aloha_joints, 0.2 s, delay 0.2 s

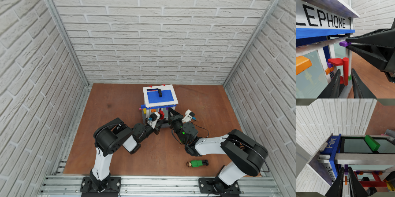R joints 45 93 28 66 24 89, 348 -59 199, 94 35 1, 1 -1 -100, 10. L joints -42 115 32 85 6 1, 329 -17 142, 67 -74 3, -74 -67 -1, 24. Camera -121 68 897, 62 0 -78, 1 -100 1
[-0.733, 2.014, 0.554, 1.475, 0.098, 0.011, 0.27, 0.788, 1.630, 0.491, 1.150, 0.416, 1.546, 0.11]

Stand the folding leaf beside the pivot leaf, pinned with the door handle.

[-0.733, 2.014, 0.554, 1.475, 0.098, 0.011, 0.32, 0.791, 1.630, 0.491, 1.147, 0.419, 1.539, 0.22]
